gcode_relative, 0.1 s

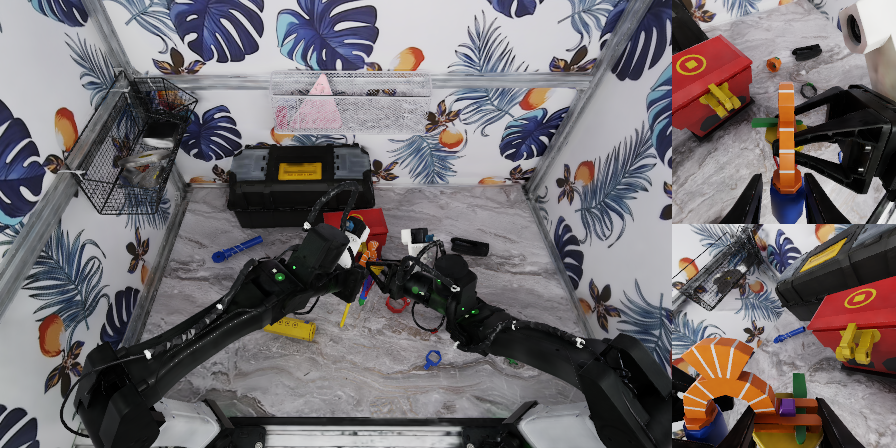R 314 -24 216, 60 78 -20, 53 -57 -63, 41. L 281 15 244, 52 -55 -65, -61 -78 17, 32. Camera -122 54 900, 63 1 -78, 1 -100 0

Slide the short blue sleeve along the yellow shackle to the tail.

T1 G91 G1 X0.0 Y0.0 Z0.0 A0.0 B0.0 C0.0 S0.0
T2 G91 G1 X0.0 Y0.0 Z0.0 A0.0 B0.0 C0.0 S32.1
